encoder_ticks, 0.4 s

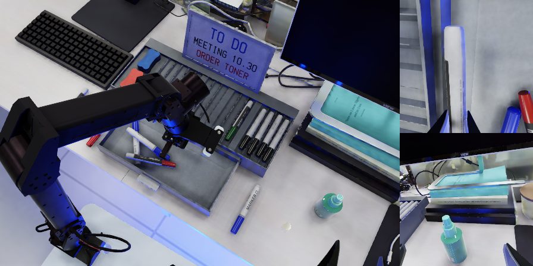R joints 12 1 1 -2 1 10, 241 -256 164, 98 19 -8, 18 -97 -17, 88. L joints -20 95 70 -50 -1 70, 335 184 76, 18 -9 -98, -98 -1 -18, 14. Camera 25 -26 867, 38 21 -90, 48 -88 0
2182,2055,2061,2026,2065,2159,88,1820,3134,2848,1484,2041,2847,14

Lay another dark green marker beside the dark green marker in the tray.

2182,2055,2061,2026,2065,2159,88,1805,3141,2993,1328,2025,2747,0
